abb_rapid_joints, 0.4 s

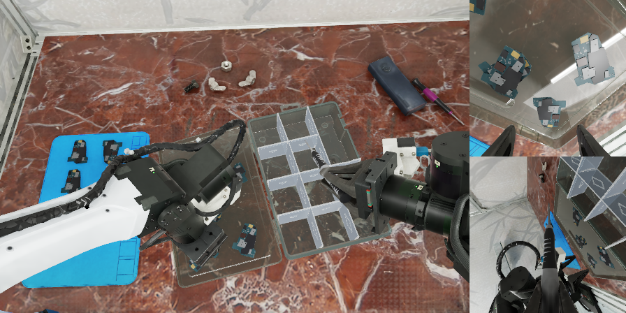R joints 21 51 31 -12 -32 86, 239 -118 198, 49 75 -44, -43 -23 -87, 13. L joints -48 90 55 -48 4 -5, 184 90 62, 2 -13 -99, -66 -74 8, 60. Camera 5 -9 726, 46 6 -89, 1 -100 -6
T_ROB_R: MoveAbsJ [20.5,51.1,31.4,-11.7,-32.2,85.5], vmax, fine, tool0;
T_ROB_R: g_MoveTo 13.1;
T_ROB_L: MoveAbsJ [-47.6,90.2,55.1,-48.3,3.7,-5.4], vmax, fine, tool0;
T_ROB_L: g_MoveTo 59.5;

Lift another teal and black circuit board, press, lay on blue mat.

T_ROB_R: g_MoveTo 0.0;
T_ROB_L: MoveAbsJ [-48.3,91.8,53.5,-42.7,3.6,-5.4], vmax, fine, tool0;
T_ROB_L: g_MoveTo 60.4;
